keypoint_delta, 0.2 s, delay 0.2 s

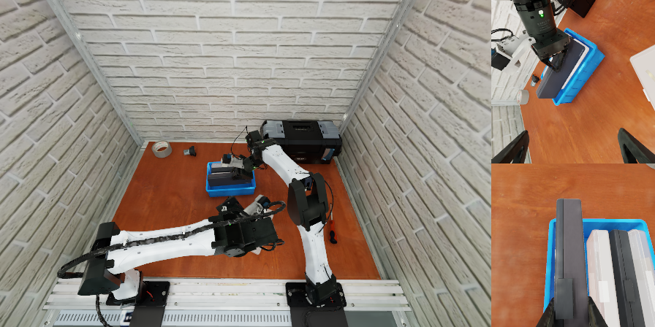R -50 667 467, -68 73 -4, -9 -3 100, 26. L -22 581 273, -4 59 81, 58 67 -46, 87. Camera 800, 1 78 63, 100 -1 0

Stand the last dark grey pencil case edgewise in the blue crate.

R502537506497498528502499475 L527531504516530435479578456
